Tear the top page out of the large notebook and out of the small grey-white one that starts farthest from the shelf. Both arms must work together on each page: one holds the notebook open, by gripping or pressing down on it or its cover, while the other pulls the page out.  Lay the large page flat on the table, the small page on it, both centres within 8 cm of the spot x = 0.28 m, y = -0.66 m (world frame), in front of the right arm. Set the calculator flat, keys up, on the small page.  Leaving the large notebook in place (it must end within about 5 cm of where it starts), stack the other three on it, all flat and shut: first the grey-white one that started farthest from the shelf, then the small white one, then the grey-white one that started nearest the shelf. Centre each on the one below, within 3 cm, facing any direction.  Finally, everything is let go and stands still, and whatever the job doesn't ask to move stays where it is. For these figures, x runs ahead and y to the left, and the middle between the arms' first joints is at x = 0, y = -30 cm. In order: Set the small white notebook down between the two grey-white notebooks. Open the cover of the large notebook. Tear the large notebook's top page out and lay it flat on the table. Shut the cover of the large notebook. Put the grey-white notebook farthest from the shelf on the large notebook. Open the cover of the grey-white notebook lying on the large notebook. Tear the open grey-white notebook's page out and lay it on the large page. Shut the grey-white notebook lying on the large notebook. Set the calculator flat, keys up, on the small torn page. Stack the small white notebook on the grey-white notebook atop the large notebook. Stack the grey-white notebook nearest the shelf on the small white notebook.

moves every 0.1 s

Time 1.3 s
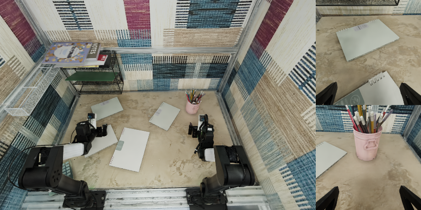C551 R556700378501536593600499499095 L401705377499554584600500502096

L496496498496506503486
L492492497491511505486
L488487496488516507478
L489480497488520508485
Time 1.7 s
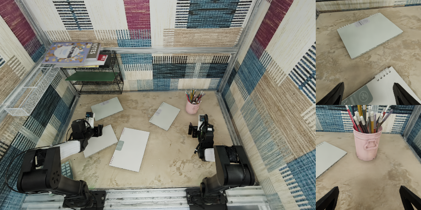C551 R556700378501536593600499499095 L397705376500560580600503497075

L492484493487523508478
L494493487484524508485
L494498484482525508478
L494500484482525507485
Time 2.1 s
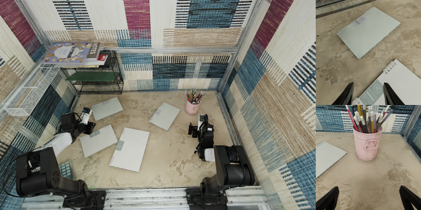C551 R556700378501536593600499499095 L390699376509570571596512476043

L492504484482525507478
L492509481481525506485
L492510480480524506493
L491508480481524506500
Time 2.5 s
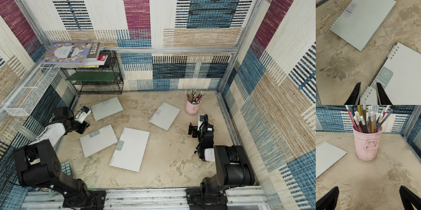C551 R556700378501536593600499499095 L385699375514581558590514458025

L491508480482524505500
L491509480482524505500
L491512479481523505500
L491513480481523505500
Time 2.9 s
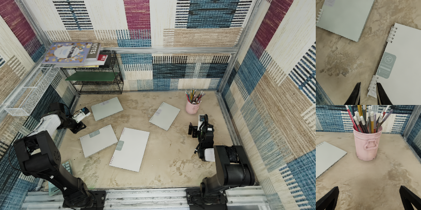C551 R556700378501536593600499499095 L380702373519590539576512436025

L490514479482521506500
L490513480483519505500
L492512481485516504500
L494510483487513503500
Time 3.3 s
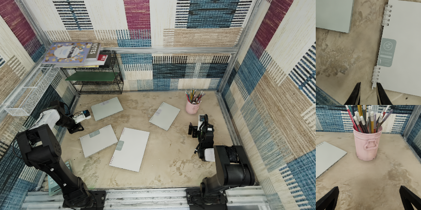C551 R556700378501536593600499499095 L376706371518595524563508422025

L496508485489511503500
L496507486489510502500
L496507488490509502500
L496508489490509502500
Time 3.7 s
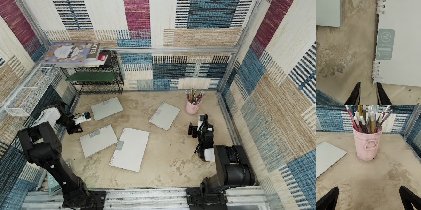C551 R556700378501536593600499499095 L375708369516597517556506417025

L499506489491506501500
L501503490493504499500
L502500491495503499500
L503499492495502498500
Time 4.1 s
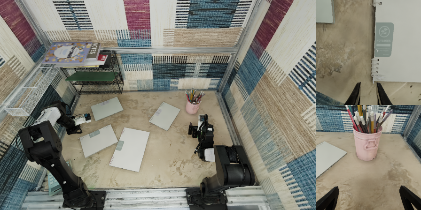C551 R556700378501536593600499499095 L374710368514598513552504415025

L503499493496501498500
L504499493496501498500
L503500494496501498500
L503500495497501498500
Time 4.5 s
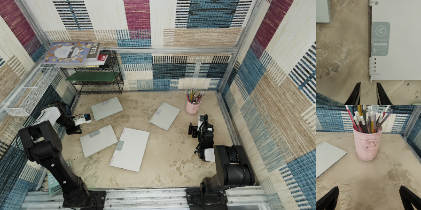C551 R556700378501536593600499499095 L374709367515598511551502414025

L502501497
L501501498
hold
hold
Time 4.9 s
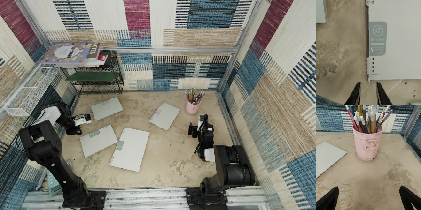C551 R556700378501536593600499499095 L374709367516598509550499414025

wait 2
L500510501
L500520501500498500500
L499530501
L500536500
L499530500
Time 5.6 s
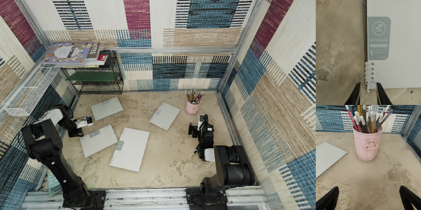C551 R556700378501536593600499499095 L375716366517598507550498414025

L498523501501498501500
L498516501
L498515500500498501500
L499513498499498501488
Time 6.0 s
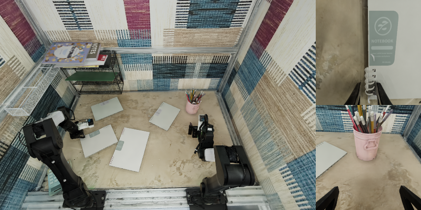C551 R556700378501536593600499499095 L374721366516598508550498414025

L499510497499498500488
L499507497499498501493
L499506499
L498506499
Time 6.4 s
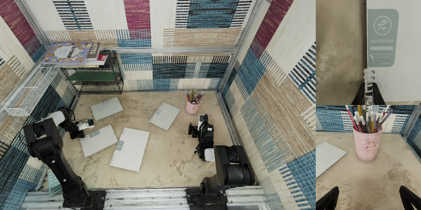C551 R556700378501536593600499499095 L375722366517598507550497414013

L498506499
L499506499500498501488
L499506499500499501488
L500505496
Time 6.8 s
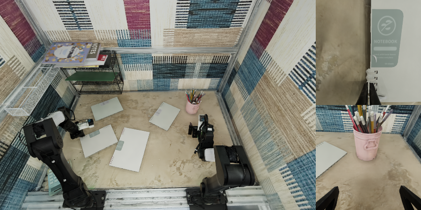C551 R556700378501536593600499499095 L374723366516598508551499414005

L500505496
L500505496
L500505496
L500505496
L500505496
L500506496
L500496497
L500487498500499500497
L500478499
L500469501501499500497
L500470501
L501474502
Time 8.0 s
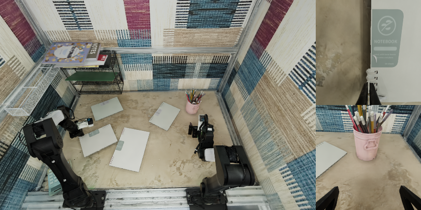C551 R556700378501536593600499499095 L374721367516598507551498414005

L501478500
L501479500
L501479501
L501479502503500500497
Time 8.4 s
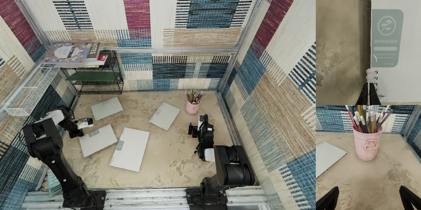C551 R556700378501536593600499499095 L374719366516598506551497414005

L500480502503500500497
L500485503503500500497
L501494501
L502500499
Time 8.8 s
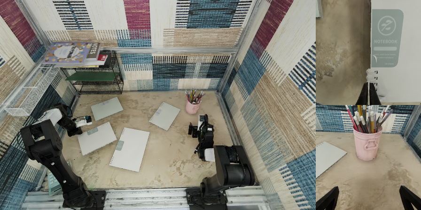C551 R556700378501536593600499499095 L374714367515598509552500414005

L502503499
L502503500
L502503500
L502503500
L502503500
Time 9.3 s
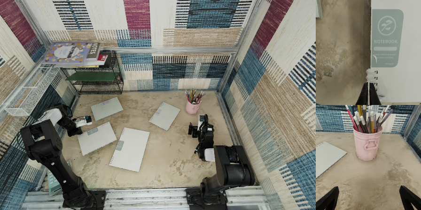C551 R556700378501536593600499499095 L374714367516598509552500414005

L501503500
L501503500
L501503500
L500503500
L500503499
L500503499
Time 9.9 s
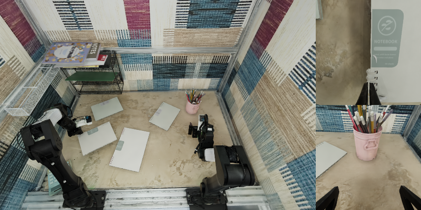C551 R556700378501536593600499499095 L374714367516598509552500414005

L500502499
hold
hold
R492501497496498504489 L511495508500495500497
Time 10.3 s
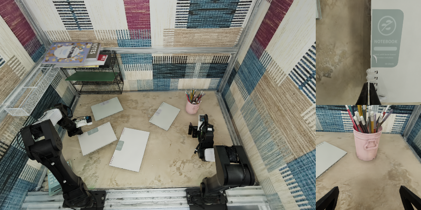C551 R556700378501536593600499499095 L374715367516598509552500414005

R485501493493497508489 L522489516500491500497
R479500491490495511494 L529484522500488500497
R474500490489494513489 L535481528501488501497
R472503490487494514489 L535479530501486501497
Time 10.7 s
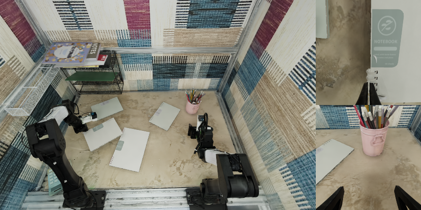C551 R550700375495543590600507502077 L383712372516598510558499419005

R470506488486494514494 L531482528500485501497
R469506487486495514488 L531486527499484502497
R467504486486495514488 L531492527499484502496
R468502486486495514494 L531497525498485502497
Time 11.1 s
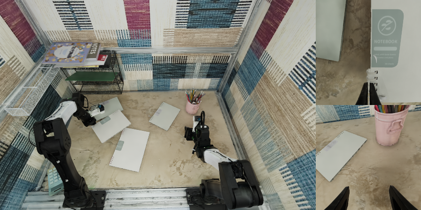C551 R541701370483553583598520507063 L395708381515598513567500426005

R467501486487495514489 L531500526498485502497
R466501485486495515489 L530499528499485503496
R466501484487495514494 L528499529500485503496
R465499484487496514488 L530500530500485503496
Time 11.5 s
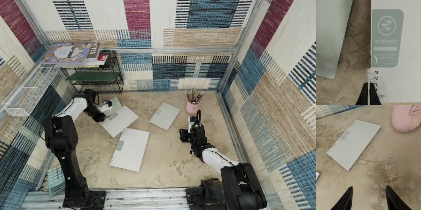C551 R532702365472560575594533509049 L406708388514598513575498433005

R464498484487496515488 L530501531500485503496
R464497485488496515494 L529503531500485504496
R464496485487496515500 L530505530501485504496
R463496484487496515500 L530507529501484504496
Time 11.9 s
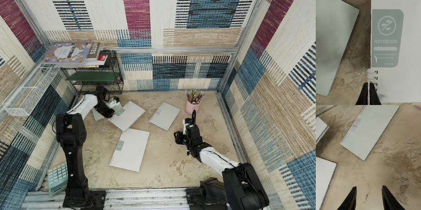C551 R521703360461565565589546508041 L417710396512598513582497442005

R463495485488496514500 L529507529501484504496
R463496485487496514500 L529510531502484504496
R463498485487495514500 L529513531502483504496
R464498486487496514500 L527515529502483504496
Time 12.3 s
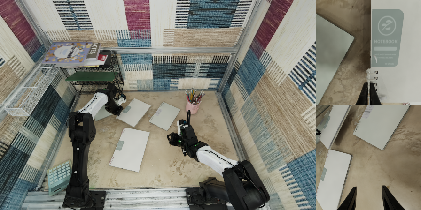C551 R512702356450566557583556507041 L427713403510599513587497451005

R461498483486495515500 L516517521502487504497
R457497482485494517500 L506517513503491504496
R464495487488495514500 L498511509504494504497
R462494488487495516500 L497510509504496504497
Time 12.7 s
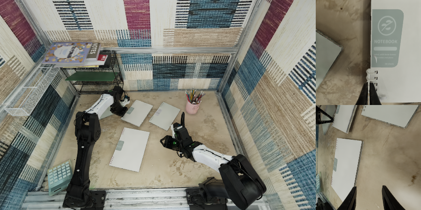C551 R501704349439567542574567501041 L432720405508599511591497459005

R459491489488495517500 L497507511505497503497
R464490492490496515500 L497505511505497503497
R466489492491495515500 L497505510505498504514
R469488494492496515500 L496503508504498504505
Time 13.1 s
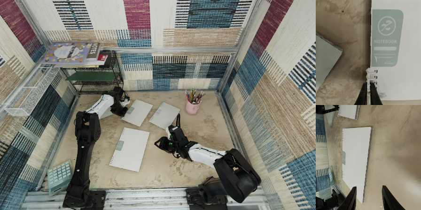C551 R492705345429563532565575494041 L433721406509599513591497460010

R469488494492495514500 L496502507503498504500
R473488496494496512500 L496501507503498504500
R476487498495496512500 L496501506503498504506
R479488499496497511500 L496501506503499504506
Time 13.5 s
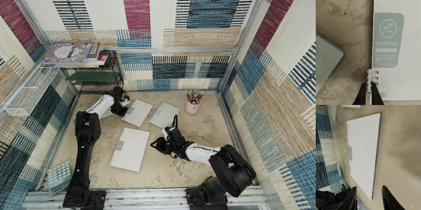C551 R487705343424560525559580490041 L432721406508599514592498460010

R480490498496496510500 L496501504502499503500
R481490498497496509500 L497501502
R482490498497496509500 L498502501
R483490499497496508500 L499502500
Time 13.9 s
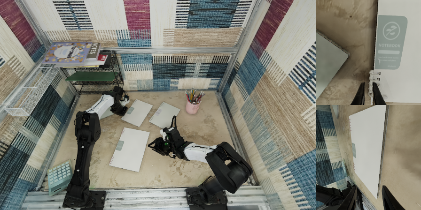C551 R484705341419555520554583486041 L432721408506599516592500461014

R483490499497496508500 L499501500
R486491500498497507500 L499502499
R488491501500498505500
R491491501501498504500
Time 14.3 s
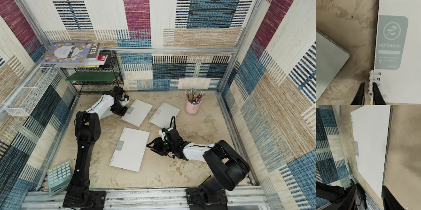C551 R482704341417553517550585484041 L431721408506599516592501461014

R492492501501498503500
R493493502501498503500
R493493502501498503500
R494494502501498502500
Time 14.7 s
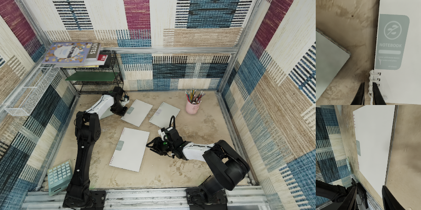C551 R481703341416552517549586484041 L431721408505599516592501462014

R496496501
R498498500
hold
hold
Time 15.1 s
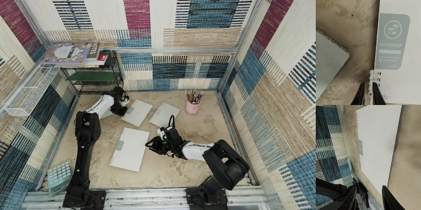C551 R480702341415550516548586486041 L431722407505599516592501462014

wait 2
R496513501 L501485500
R491525501 L500470500
R489532502 L491461494499499500500
R490529503 L482461486499498500500
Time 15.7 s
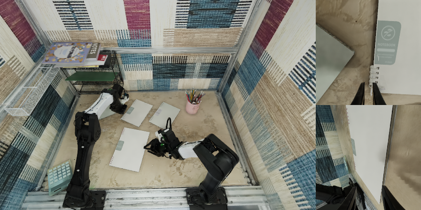C551 R477711341416552513550585484041 L431716407505599515592501462014

R492522505503502502500 L476466477497497501500
R495514505504503502500 L468461473498497501500
R499509504503503501500 L465456476501497500500
R501506503503503501500 L467457477502498500500
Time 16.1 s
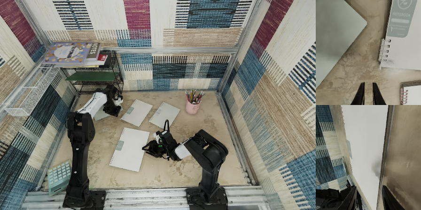C551 R474715342414550514548587487041 L421711399503600509594500466014

R503508502501503500500 L467463476501498501495
R504511500 L468469475501499501495
R505512499499502498500 L468474473500499501500
R505510498 L467477472500500501500
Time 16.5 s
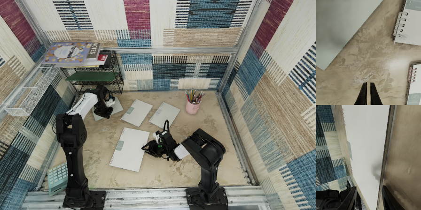C551 R473716342414549514547587487041 L411706390502600506595500470007

R505509498 L466477473501500501500
R505507499500503498500 L467478474501500501500
R506507499500503498500 L466480474502500501494
R506507499500503498500 L466483474502500501493
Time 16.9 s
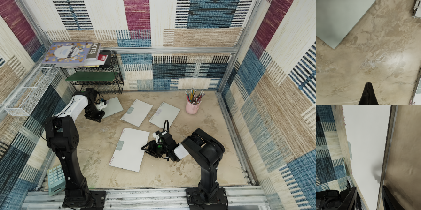C551 R473716342414548514547587488041 L400705381501600502596499473000

R507508498499502498500 L467485474502500501500
R506507498 L466487477502500501500
R503504499 L466490477503500502500
R503504500 L467492477502500502500
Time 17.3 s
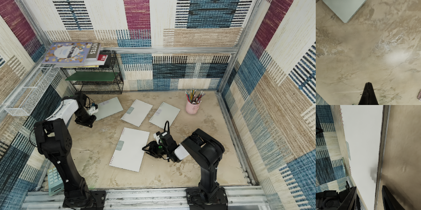C551 R474717342414549515547587487041 L390705373501600499597498477000

R503504500 L467495477
R503503500 L468496479503501502500
R502503500 L470498480502501502500
R502503499 L478495488503501502500
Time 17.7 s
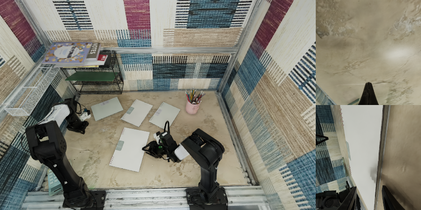C551 R474717342414549515547587487041 L379708363502600496598498480000

R502503499 L482495492503502503500
R502503499 L485496493504502503500
R502503499 L486496492503501502500
R502503499 L486495493503501502500
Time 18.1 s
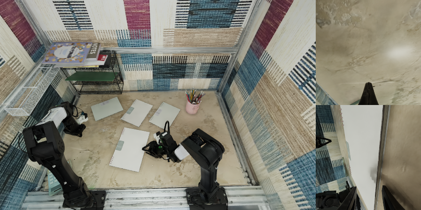C551 R474717342414549515547587487041 L375711360501600494598498480000

R502503499 L487493496504501502500
R501503498 L490494497504501502500
R501503498 L491493497503501502500
R501503499 L491492498503501502500
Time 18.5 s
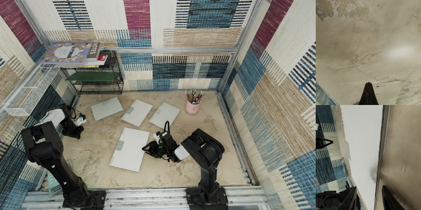C551 R474717342414549515547587487041 L372713358501600494598498481000

R502503499 L491492498503501503500
R502503499 L492493497503501502500
R501503499 L494492498503501502500
R501503499 L495490500503501502500
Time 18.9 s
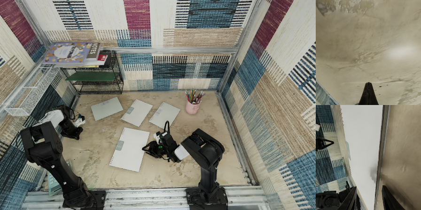C551 R474717342414549515547587487040 L371714357501600494598498482000

R501503499 L496489501504501502500
R502503499 L497489501503501502500
R502503499 L498488501503501502500
R501503499 L498488501503501501500
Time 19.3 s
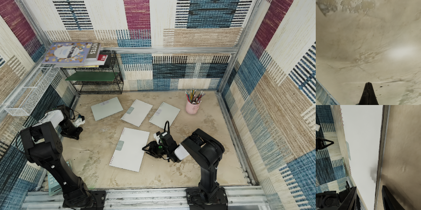C551 R474717342414549515547587487040 L371714357500600495598499481000

R501503499 L498489501503501501500
R501503499 L498492500
R502502499 L499497499
R501502499
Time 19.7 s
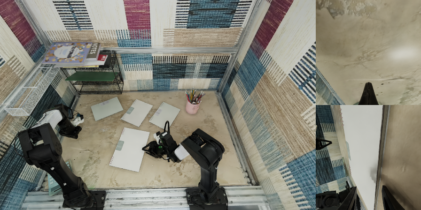C551 R474717342414549515547587487040 L370711357499600497598501481000

R501502499
R501502499
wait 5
R501503500
R501505500
R501505499
R500505499
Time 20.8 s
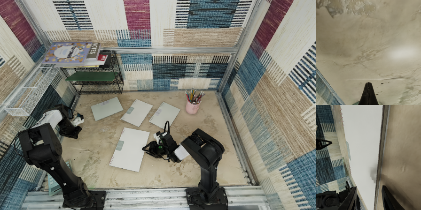C551 R474717342414549516547587488040 L370711357499600497598501480000

R500505499
R501505500
R501505500
R501505500
R500505499
R500505499
R497502500
R494498501
R491498503
R488498503
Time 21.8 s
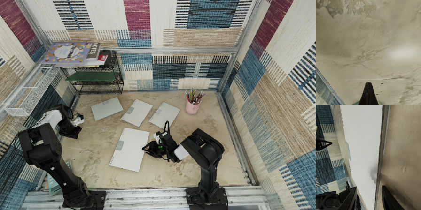C551 R473717342414549516548587487040 L370711357499600497598501481000

R486496503
R485495503
R485493502
R484492502
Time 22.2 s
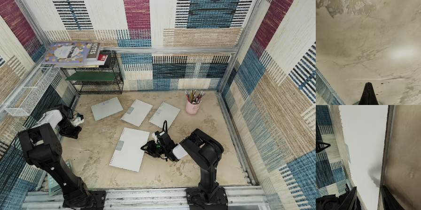C551 R472717343416551517549586485040 L370711357499600497598501481000

R483490502
R482488502501498502500
R481485502501498503500
R480482502502498504500
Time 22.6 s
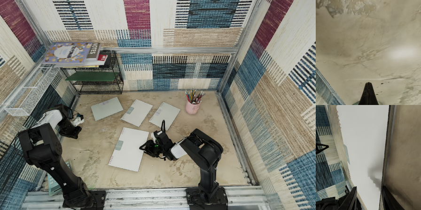C551 R470717343417554517552584483040 L370711357499600497598501481000

R479474503502497505500
R478467503503497505500
R480467503503497506500
R481467503504497508500
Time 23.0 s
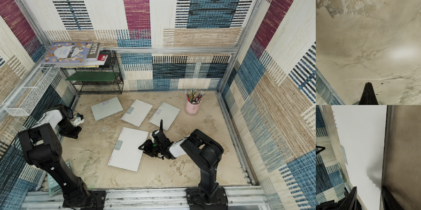C551 R468718343420558516555581481040 L370711357499600497598501481000

R482467504506496509500
R482467505506496510500
R482467505506496510500
R482467505507496511500
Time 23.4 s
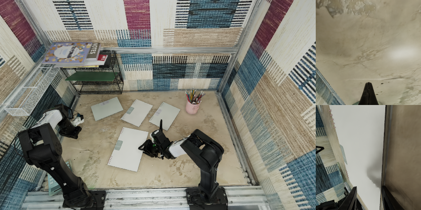C551 R468717343421559515556580479040 L370711357499600497598501481000

R482467506507496511500
R484470507507497510500
R486474507506498509500
R490481505505498507500
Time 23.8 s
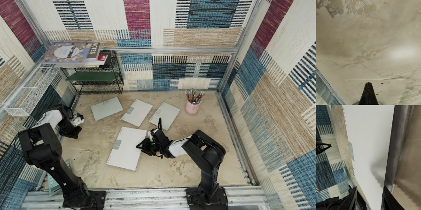C551 R466713343418555515552583483040 L370711357499600497598501481000

R494488504504499505500
R497494503503500503500
R499497502
hold
